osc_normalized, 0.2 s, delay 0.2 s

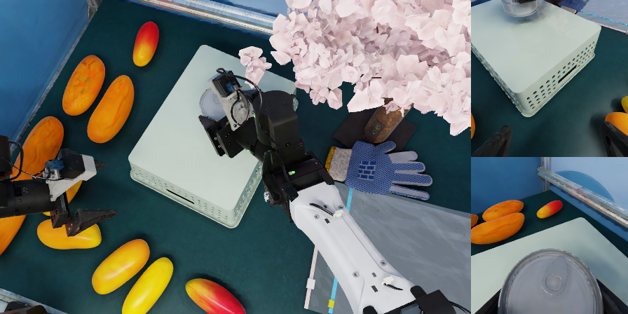R 472 137 147, 49 75 -43, 84 -54 1, 73. L 270 296 106, 51 -66 -55, -79 -62 1, 91. Camera 161 6 762, 35 11 -93, 31 -95 0

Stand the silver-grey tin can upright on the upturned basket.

[-0.011, -0.005, 0.013, 0.005, -0.007, 0.000, -1.00, 0.000, 0.000, 0.000, 0.000, 0.000, 0.000, -0.99]
